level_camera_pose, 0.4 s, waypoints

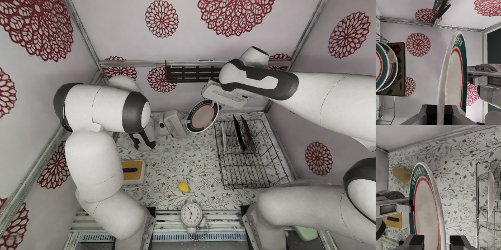R 130 505 538, -41 91 0, 91 41 0, 25. L 0 622 535, 97 -26 1, -26 -97 -1, 4. Camera 897, -1 76 64, 100 1 0
R532626385459591500591541500025 L500656384597474501474403499004

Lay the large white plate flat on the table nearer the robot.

R540623385475597500597525499025 L493663383598479501479402499000
